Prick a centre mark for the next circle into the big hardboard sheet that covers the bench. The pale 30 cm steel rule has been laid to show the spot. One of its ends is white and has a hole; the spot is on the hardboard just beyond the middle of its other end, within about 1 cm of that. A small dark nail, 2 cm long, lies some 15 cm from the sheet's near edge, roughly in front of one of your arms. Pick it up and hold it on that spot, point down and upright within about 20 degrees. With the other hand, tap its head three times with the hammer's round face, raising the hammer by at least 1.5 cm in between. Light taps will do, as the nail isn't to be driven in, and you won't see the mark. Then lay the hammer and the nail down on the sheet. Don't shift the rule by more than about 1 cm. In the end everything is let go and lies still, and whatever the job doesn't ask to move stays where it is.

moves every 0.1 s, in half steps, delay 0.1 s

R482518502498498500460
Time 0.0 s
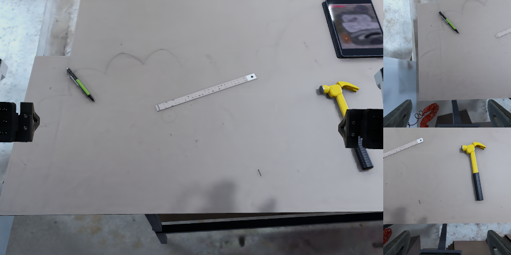C564 R592642320499589546600502498085 L421641324501588548600501496094

R466536502494496499460
R450556503492496497460
R444556504492496497473
R450550505496500496483
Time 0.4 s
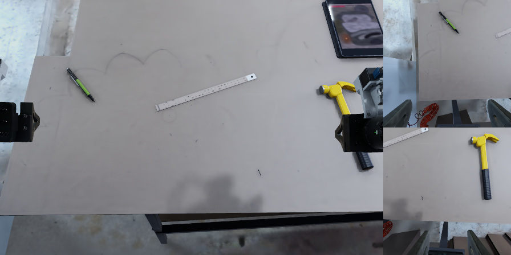C564 R584651320496592538600502505033 L421641324501588548600501496094

R452550507495500494500
R454554507493500495500
R452558507491500495500
R473538507496502496500
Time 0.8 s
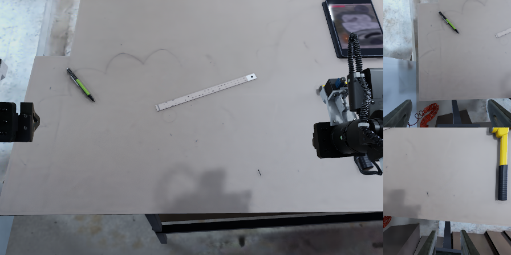C564 R574660320496595532600501510029 L421641324501588548600501496094

R473546509491502495500
R469558509487500493500
R456574507481494494500
R468558505485496496500
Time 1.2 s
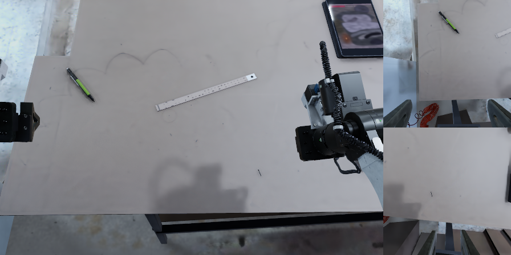C564 R567670321496597524599500514029 L421641324501588548600501496094

R474558505485498494500
R470560505485496494500
R462578502479492492500
R474562501481494494500
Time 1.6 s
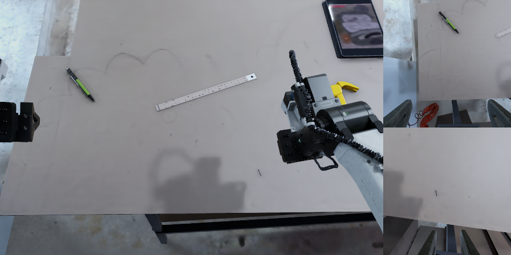C564 R562678321497598517598500518029 L421641324501588548600501496094

R478564500481494494500
R478566498481492494500
R469584495475488493500
R477566492479492494500
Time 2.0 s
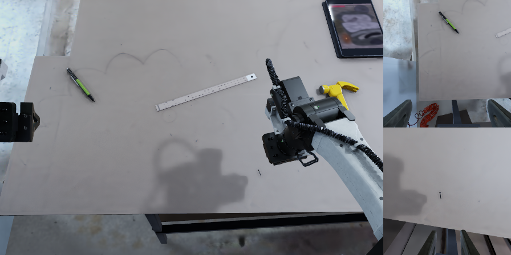C564 R558688322499600508597499523029 L421641324501588548600501496094

R481568492481492496500
R485564492481492496500
R485572490479490496500
R487570487479488496500
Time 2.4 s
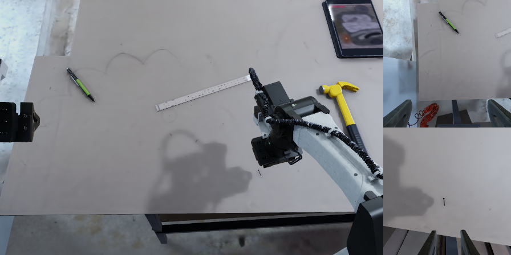C564 R556698324502600500597498526029 L421641324501588548600501496094

R490548485484490498500
R492536485488492499500
R492534485488492499500
R494536483488492499500
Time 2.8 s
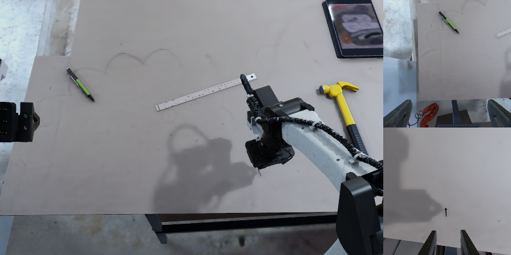C564 R555704324503600498596498528029 L421641324501588548600501496094

R494536481486492499500
R496534478486494499500
R496530480488494499500
R496526478488494499500
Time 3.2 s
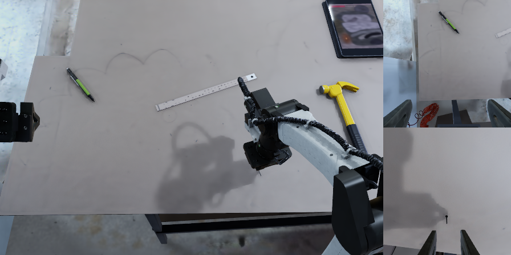C564 R555707324503600496596498529029 L421641324501588548600501496094

R496526478488494499500
R496526478488496499500
R497524476488496499500
R499520476488496499500
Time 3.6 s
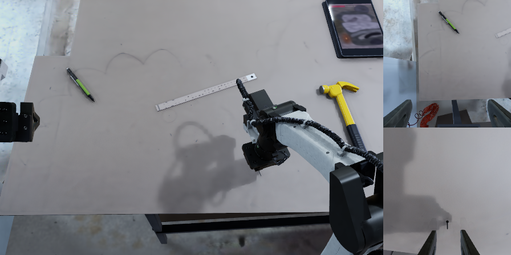C564 R554710325503600496595498530029 L421641324501588548600501496094

R497514476490496501500
R498512478490496501500
R499512476490496499500
R500510478490496499500
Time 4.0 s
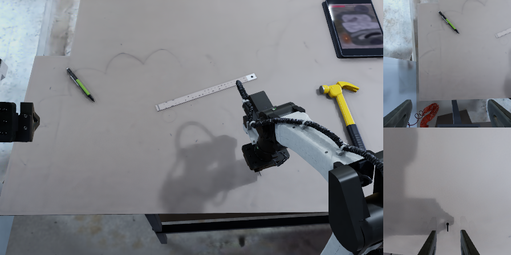C564 R554710324503600495595498530029 L421641324501588548600501496094

R500508480490496499500
R500506484492498499500
R502504486492498499500
R503502488494498499500
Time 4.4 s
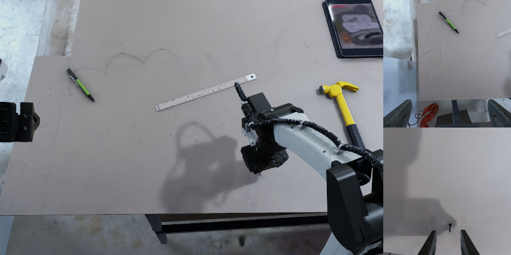C564 R554711323503600493595500532029 L421641324501588548600501496094

R503500488
R503500492
R503500494
R502500496
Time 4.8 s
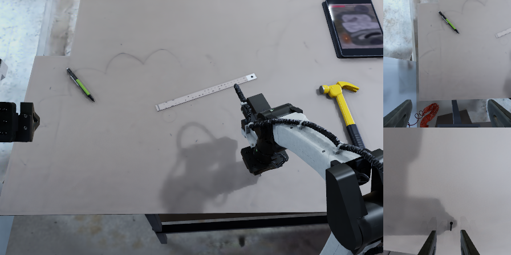C564 R554711322503600492595500532029 L421641324501588548600501496094

hold
hold
hold
hold
R504504498502502500485
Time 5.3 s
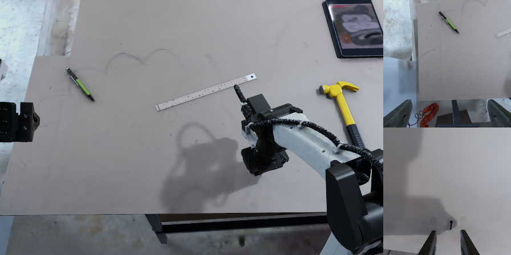C564 R554711322503600491595500532029 L421641324501588548600501496094

R506508495502504500485
R508510495504506502492
R505504506508506503500
R500502516510506503500
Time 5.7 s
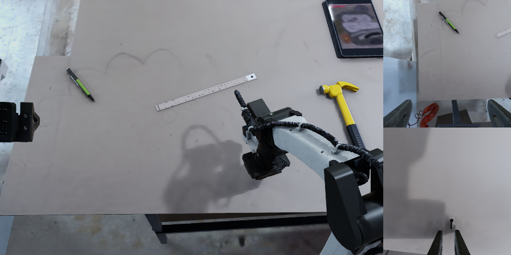C564 R556714317505599486595500532015 L421641324501588548600501496094

R495500525513506505500
R495498527515504504500
R495498527515504504500
R495498527515504504500
R495498527515504504500
R495498527515506504500
R495498525513504505500
R494498523513504505500
R494498523513504505500
R495494529513504505500
R493492533513504505500
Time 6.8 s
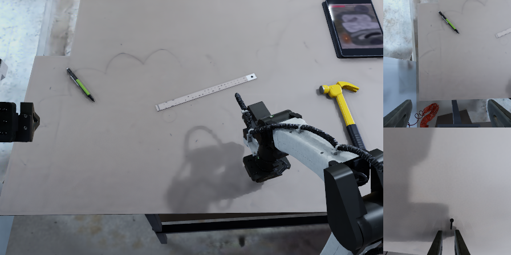C564 R556714317505599486595500532015 L421641324501588548600501497094

R494488539513504505500
R493486545513504505500
R491484551513504505500
R491484549513504505500
R494488539510504503500
R497490528508504503500
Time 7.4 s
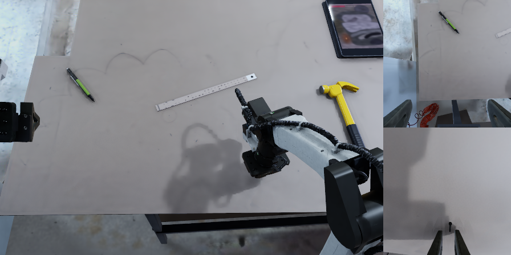C564 R555713320504599489595500532015 L421641324501588548600501497094

R497492526508504503500
R497492526508504503500
R497492526508504503500
R497492526506504503500
R496494521506502501500
R497498510
